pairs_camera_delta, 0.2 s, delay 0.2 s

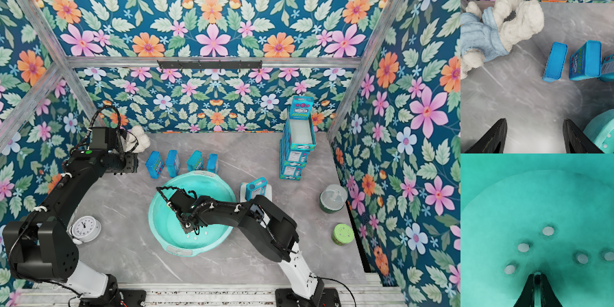R -144 258 931, -20 33 92, 85 -40 33, 7. L -372 36 880, -2 7 100, 100 -1 2, 59. Camera 905, 0 -63 -78

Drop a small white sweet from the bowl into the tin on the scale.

R: position x=+27 y=-39 z=-34 rotation rx=+2.9 ry=+0.1 rz=+2.2 grip=-6 | L: position x=+0 y=+0 z=+0 rotation rx=-0.1 ry=+0.0 rz=+0.0 grip=+1
